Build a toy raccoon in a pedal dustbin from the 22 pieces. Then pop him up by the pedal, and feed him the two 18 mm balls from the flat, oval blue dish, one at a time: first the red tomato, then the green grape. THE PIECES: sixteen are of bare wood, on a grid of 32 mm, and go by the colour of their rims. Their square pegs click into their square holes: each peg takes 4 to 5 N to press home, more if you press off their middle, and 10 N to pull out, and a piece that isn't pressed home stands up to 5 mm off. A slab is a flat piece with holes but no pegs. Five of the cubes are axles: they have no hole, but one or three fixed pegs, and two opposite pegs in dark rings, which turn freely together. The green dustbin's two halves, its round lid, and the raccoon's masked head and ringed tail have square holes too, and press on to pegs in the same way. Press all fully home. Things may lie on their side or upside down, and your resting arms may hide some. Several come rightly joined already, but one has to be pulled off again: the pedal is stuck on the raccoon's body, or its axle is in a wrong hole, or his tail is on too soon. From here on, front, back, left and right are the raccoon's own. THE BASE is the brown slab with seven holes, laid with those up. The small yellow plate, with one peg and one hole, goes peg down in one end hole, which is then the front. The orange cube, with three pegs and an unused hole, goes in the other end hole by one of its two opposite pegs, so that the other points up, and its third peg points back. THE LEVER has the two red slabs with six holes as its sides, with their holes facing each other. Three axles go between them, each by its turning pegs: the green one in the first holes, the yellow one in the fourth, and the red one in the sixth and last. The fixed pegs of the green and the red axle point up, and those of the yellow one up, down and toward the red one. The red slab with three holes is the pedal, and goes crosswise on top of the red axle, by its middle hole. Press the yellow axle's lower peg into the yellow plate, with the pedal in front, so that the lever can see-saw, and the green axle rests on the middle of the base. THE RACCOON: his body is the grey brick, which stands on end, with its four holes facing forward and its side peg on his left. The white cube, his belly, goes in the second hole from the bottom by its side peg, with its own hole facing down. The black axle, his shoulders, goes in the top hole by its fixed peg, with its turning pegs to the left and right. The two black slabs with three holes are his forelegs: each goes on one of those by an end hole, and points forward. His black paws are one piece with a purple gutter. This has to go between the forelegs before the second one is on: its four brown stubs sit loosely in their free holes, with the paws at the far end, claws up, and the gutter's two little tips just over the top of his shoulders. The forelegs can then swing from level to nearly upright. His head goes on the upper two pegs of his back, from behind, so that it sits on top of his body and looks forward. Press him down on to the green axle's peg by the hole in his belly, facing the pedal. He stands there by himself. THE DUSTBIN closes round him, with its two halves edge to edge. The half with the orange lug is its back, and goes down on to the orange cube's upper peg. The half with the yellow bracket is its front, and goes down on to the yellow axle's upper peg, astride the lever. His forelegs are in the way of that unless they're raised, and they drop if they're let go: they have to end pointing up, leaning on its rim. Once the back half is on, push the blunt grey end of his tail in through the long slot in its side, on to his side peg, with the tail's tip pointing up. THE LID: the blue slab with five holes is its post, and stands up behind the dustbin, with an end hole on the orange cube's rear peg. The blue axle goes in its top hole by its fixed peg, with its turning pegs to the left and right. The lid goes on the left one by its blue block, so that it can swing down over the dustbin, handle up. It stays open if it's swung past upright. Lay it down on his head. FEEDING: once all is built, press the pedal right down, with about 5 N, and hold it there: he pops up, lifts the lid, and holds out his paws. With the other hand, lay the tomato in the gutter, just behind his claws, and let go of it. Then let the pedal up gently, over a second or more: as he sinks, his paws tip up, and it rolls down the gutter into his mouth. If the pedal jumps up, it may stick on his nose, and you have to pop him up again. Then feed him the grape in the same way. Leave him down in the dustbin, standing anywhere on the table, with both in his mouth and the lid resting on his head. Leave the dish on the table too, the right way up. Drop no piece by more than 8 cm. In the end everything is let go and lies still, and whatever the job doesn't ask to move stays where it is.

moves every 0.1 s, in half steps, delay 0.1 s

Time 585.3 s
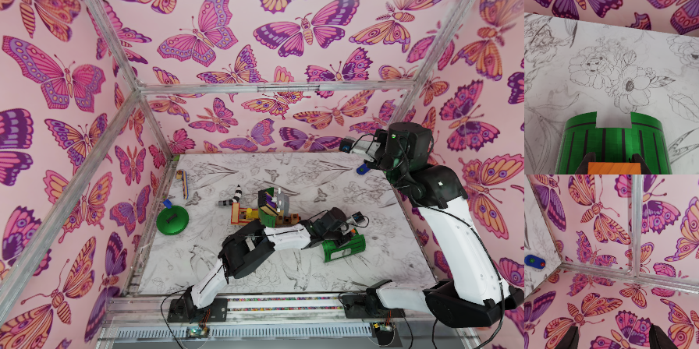C552 R581611374517533593508406532052 L585703343582552522526500403028

L499508504
L499508504
L499514504
L499520504
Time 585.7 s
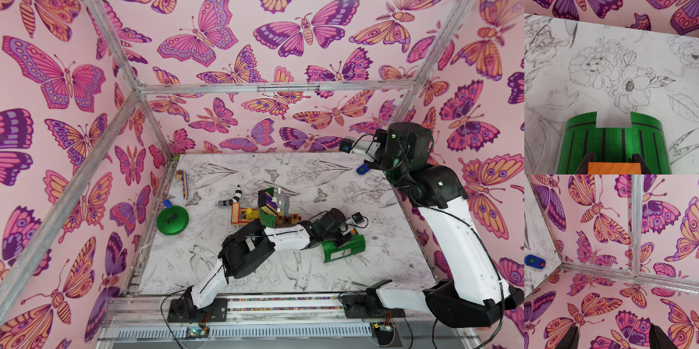C552 R581611374517533593508406532052 L585704343583551522526500403028

L499520504
L499526502
L499532502
L499532502
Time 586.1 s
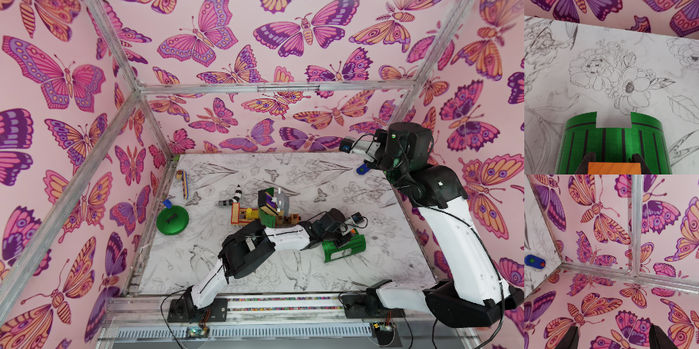C552 R581611374517533593508406532052 L585703343584550522526500403028

L497534503498498507490
L497534503498498507490
L495536504499498509490
L495534504498498507490
L495534504498498507490
L497534503499498509490
L497534503499498509490
L495534504499498509490
L495534504499498509490
L495534504499498509490
L495534504499498509490
L495534504499498509490
L497534503498498507490
L500500500500500500490
L500500500
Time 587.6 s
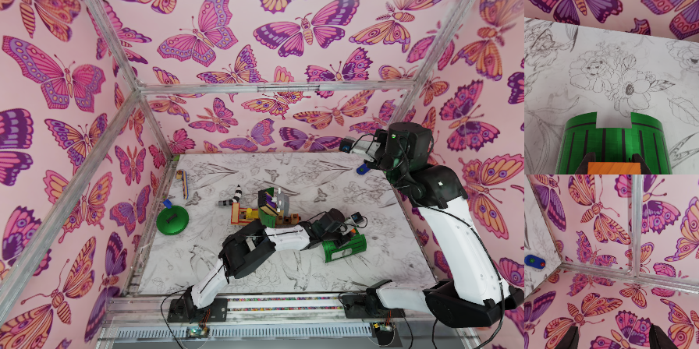C552 R581611374517533593508406532052 L585703343584549522526499403028

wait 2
L500502500500500500528
L500502500500500500528
L500502500500500500524
hold
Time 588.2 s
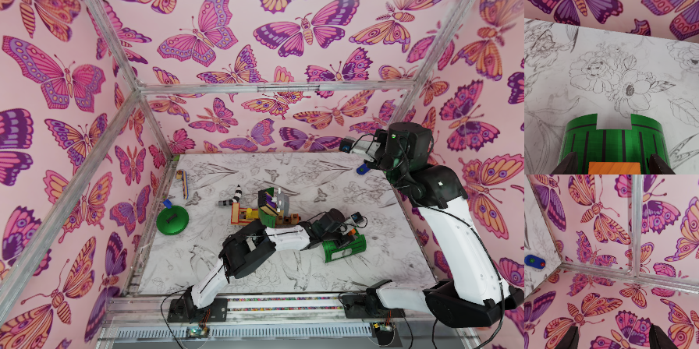C552 R581611374517533593508406532052 L586703343585548523526499403054

hold
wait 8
L484478501499498502500
L467454502499496502500
L448442493494484508500
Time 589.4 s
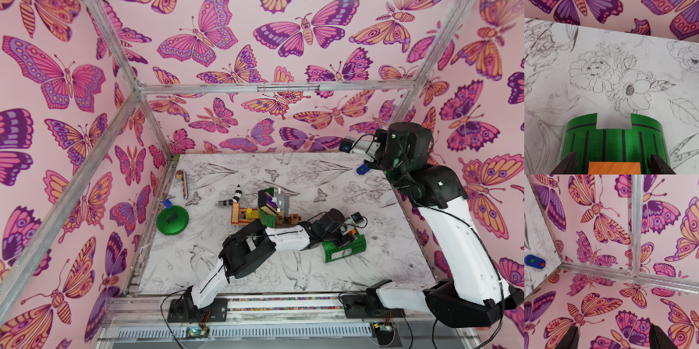C552 R581611374517533593508406532052 L586704343584549522526499403054

L437422486490476509500
L437426492488464510500
L438448494487458512500
L431484492485454519500
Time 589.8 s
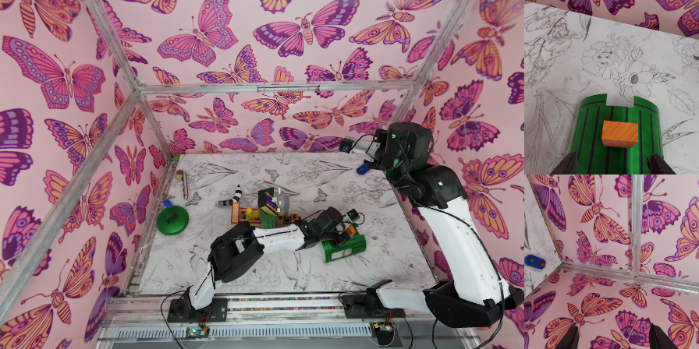C552 R581611374517533593508406532052 L577697342579555529536497407054

L421506495484450524500
L411504498488446522500
L408490501491444519500
R492526502491498497500 L404476502496444516500
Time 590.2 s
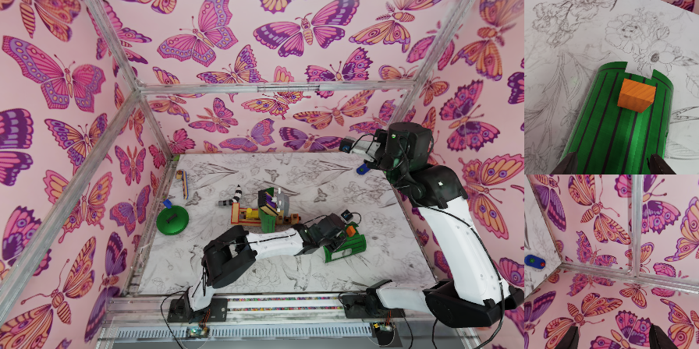C552 R581611374517533593508406532052 L568699340564566540555496417054

R485552505481496493500 L403470503500444515500
R478582505470492490500 L401474503504446513500
R474606504463492488500 L403478503507448515500
R476602503464492490500 L413480502508456512500
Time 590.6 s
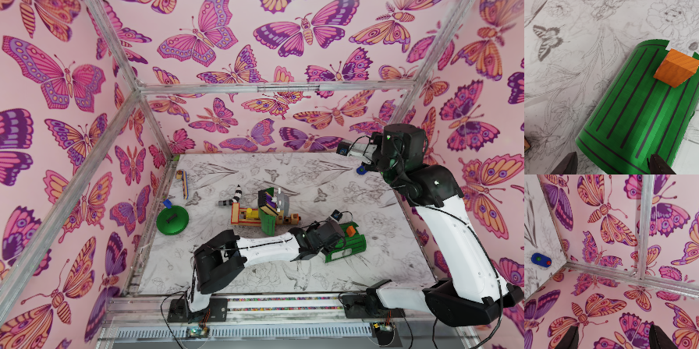C552 R579616375517539591506408538052 L556698339547571552573501432054

R476602497464492490500 L413480503510458512500
R478600490464492490500 L411480502513458509500
R479596487464492490500 L415478503515460508500
R480600483462492491500 L415474501517462507500
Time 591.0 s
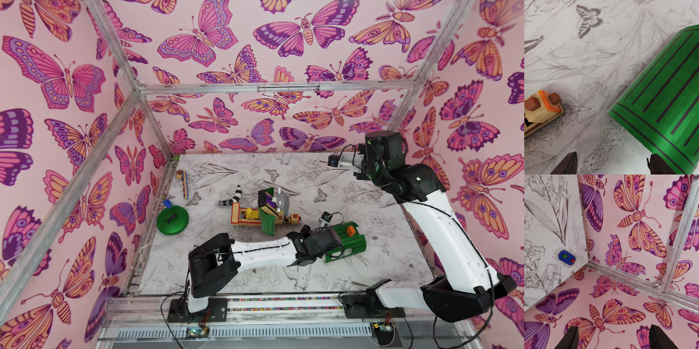C552 R576630374516552584499415553052 L546699339532572562584508447054

R483604480461492489500 L415470503519462507500
R485598477464492490500 L420470504518466505500
R487600471461492489500 L421466503522466504500
R488600466459494488500 L421464501525468505500
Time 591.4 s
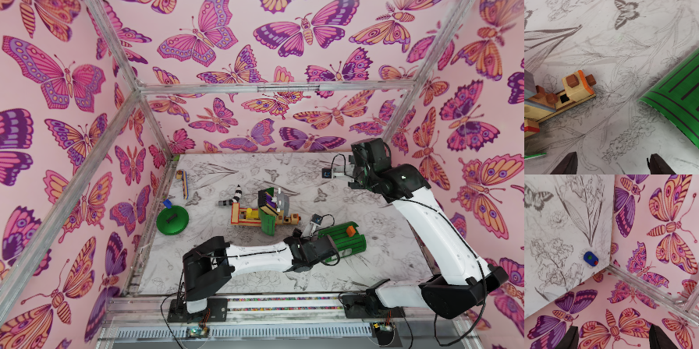C552 R574642372516565575493425566052 L536698338520568570591514460054

R490590467461494489500 L429466501522472504500
R492594461459494488500 L430464503522474504500
R497598455456494486500 L430460505524474503500
R499588454460494487500 L438462502522478504500
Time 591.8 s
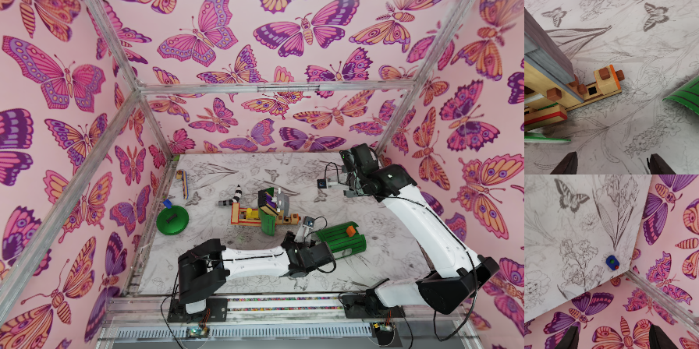C552 R572654369517575564488437577052 L529696338511563577594519472054

R501590448458494486500 L442462501522480504500
R503590443456494486500 L442462501522480504500
R503576447460496487500 L446464502520482504500
R507580441458496486500 L448464501520484502500
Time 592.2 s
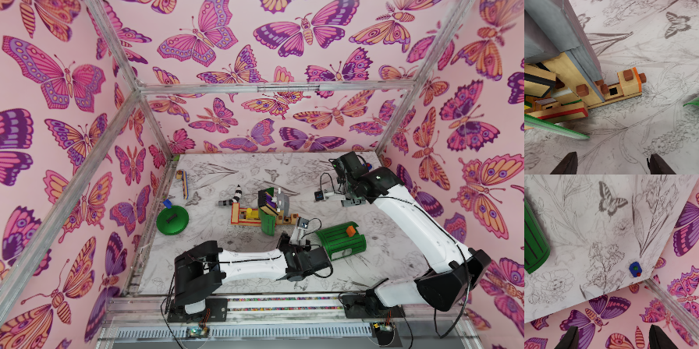C552 R572665363520584551482452586052 L523694337504557582596521480054

R509582434455496484500 L450462501521486502500
R512566442462496486500 L456466501518488503500
R513564440462496484500 L462466499518490503500
R514562437462496484500 L465466500516490504500
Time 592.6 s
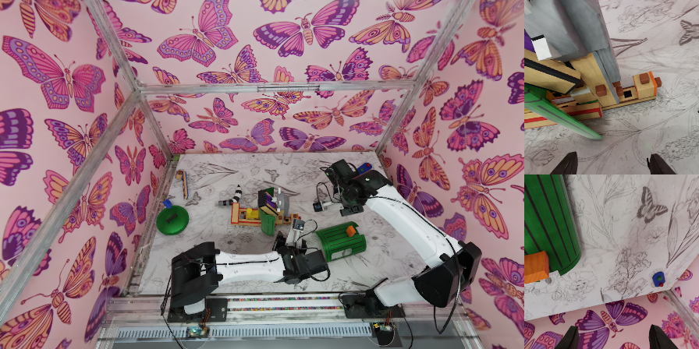C552 R572674357524589538478466592052 L519693337500553585596523486054

R518568430459496483500 L466470500513492502500
R521570431457496482500 L471472501511494503500
R519550444466498485500 L473474502511494503500
R520544450469498488500 L477476501509496503500
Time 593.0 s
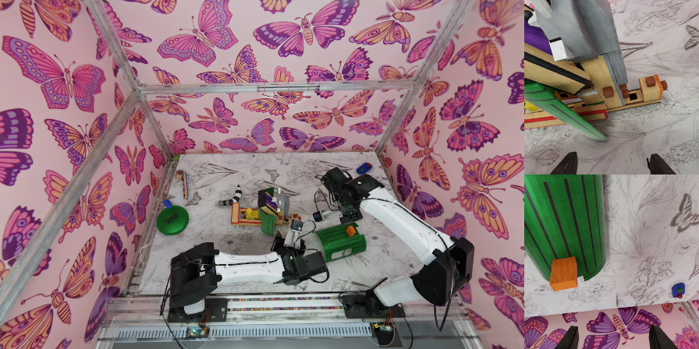C552 R574683351528592527475480595052 L518692337498550586597523489054

R521540454474500489500 L477476501509496503500
R523542453473500487500 L479478500507496504500
R525538457476500489500 L479478500507496504500
R522534462476500491500 L479478500507496504500
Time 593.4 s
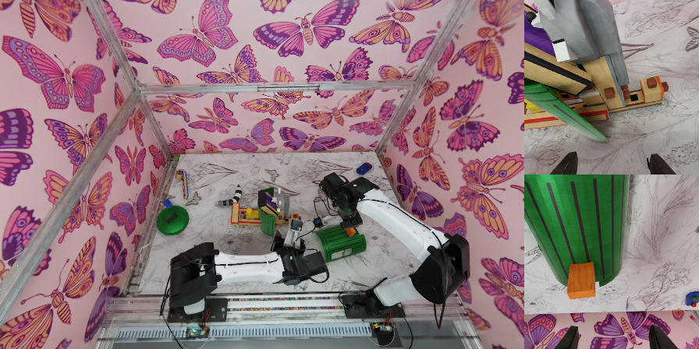C552 R575687348531593521475487596052 L518691337498550587597523489054

R521530464479500492500 L479478500507498504500
R520528469481498493500 L481476500507498504500
R520528469481498493500 L481476500507498504500
R518526471483498493500 L481476500507498504500
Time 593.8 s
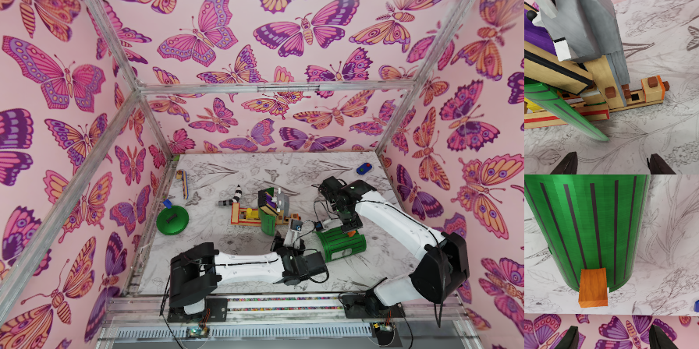C552 R576691345533593516474492596052 L517691337497550587597523490054

R519522473483498493500 L481476500507498504500
R518518476486498494500 L481476500507498504500
R516514478486498494500 L484480501507498502500
R514512479486500494500 L488488502505498503500
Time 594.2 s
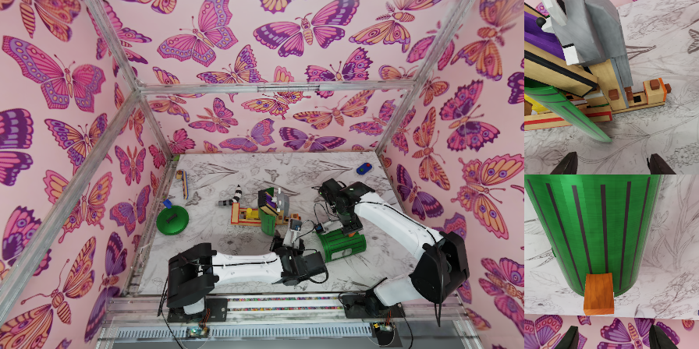C552 R577693344534593515474494596052 L516689337497548587597523490054

R514510479486500496500 L492498500
R514510479486500496500 L496502501
R514510479486500494500 L496502501
R514508479486498494500
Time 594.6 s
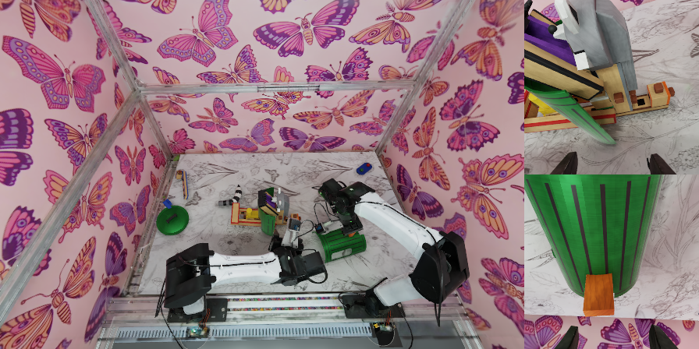C552 R577693344533593515474494596052 L515688337497547588597524491054

R514508479486498494500
R514508477488498493500
R514508477488500493500
R514508477486500494500
R514508477486500496500
R512510478486498496500
R512508478486498496500
R514508479488500493500
R514508479488500493500
R514508477488500493500
R514508477486498494500
R514510477486500496500
R512510478486500496500
R514508477486500494500
R514508477488500493500
R514508479488500493500
R514508477486498494500
R514508477486498496500
R514510477486500496500
R514508477486500494500
R514508477488500493500
R514508477488500493500
R514508477486500494500
R514508477486500494500
R514508477486500496500
R514508477486500494500
R514508477486500494500
R514508477488500493500
R514508477486500494500
R514508477486500494500
R514508477486500494500
R514508477486500494500
R514508477486500494500
R513508479488500495500
R511506482491500497500
R508504485493498498500
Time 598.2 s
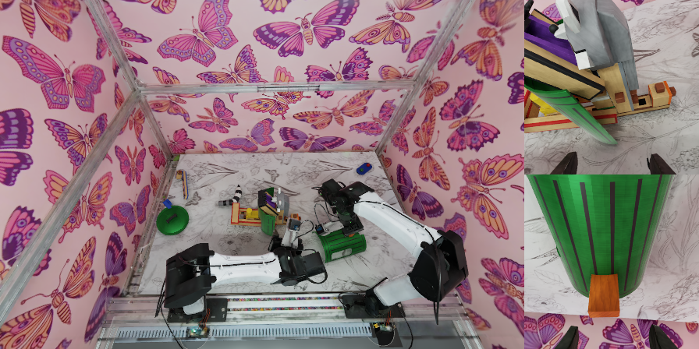C552 R578694343535593512474497597052 L515688337496547588597524491054

R507502489495498497500
R505502490
R506500492
R506500492
R506500492
R504500493
R504500493
R504500493
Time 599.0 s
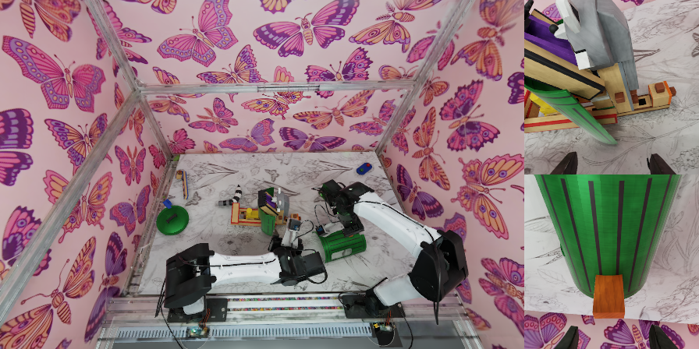C552 R578694342535593511474499597052 L515688337496547588597524491054

R504500493
R503502495
R503502495
R503500495
R503500495
R503500495
R503500495
R503500495
R505518496
R508532500
R507534504
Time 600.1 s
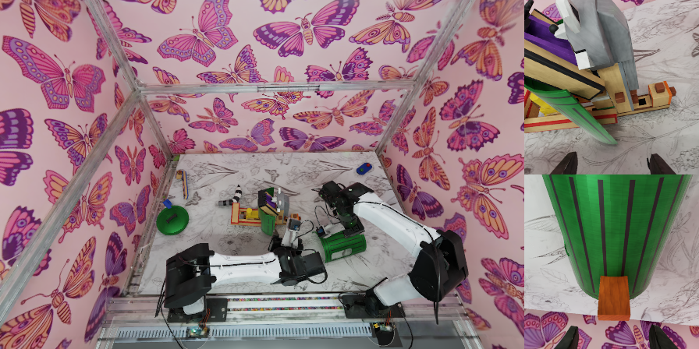C552 R579695341536593508473502596052 L515688337496547588597524491054

R504528513
R500524519507500504500
R500522519507500502500
R499520517507500502500
